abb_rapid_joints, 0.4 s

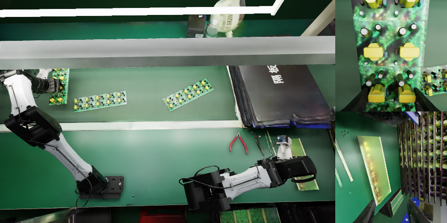R joints -79 49 27 -10 -2 -75, 66 -566 154, 20 -82 -53, -15 -57 81, 48. L joints 33 134 128 -66 13 28, 462 527 119, 38 -2 -93, 3 -100 4, 66. Camera 0 -38 859, 40 -1 -92, -2 -100 0
T_ROB_R: MoveAbsJ [-78.9,48.9,26.7,-10.0,-2.2,-75.3], vmax, fine, tool0;
T_ROB_R: g_MoveTo 47.6;
T_ROB_L: MoveAbsJ [33.4,133.9,128.1,-66.2,13.3,28.5], vmax, fine, tool0;
T_ROB_L: g_MoveTo 66.0;

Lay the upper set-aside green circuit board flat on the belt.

T_ROB_R: MoveAbsJ [-76.3,57.8,19.6,10.5,6.8,-78.7], vmax, fine, tool0;
T_ROB_R: g_MoveTo 48.7;
T_ROB_L: MoveAbsJ [36.2,144.9,139.5,-72.1,8.3,26.3], vmax, fine, tool0;
T_ROB_L: g_MoveTo 25.2;
